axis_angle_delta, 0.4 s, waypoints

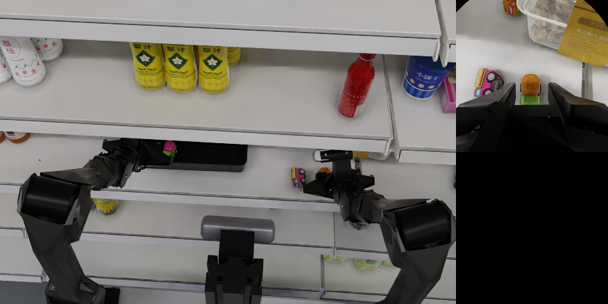R 343 -205 61, 66 13 -74, 19 -98 0, 37. L 382 224 84, 67 -14 -73, 20 98 0, 41. Camera -255 -9 1248, 48 3 -88, 7 -100 0

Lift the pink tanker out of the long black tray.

right position: 0.0 -0.1 0.0; rotation: 0.17 0.19 0.97 0.5; gripper: 3.5
left position: 2.3 -4.0 -3.0; rotation: 0.66 -0.07 -0.74 0.3; gripper: 4.1
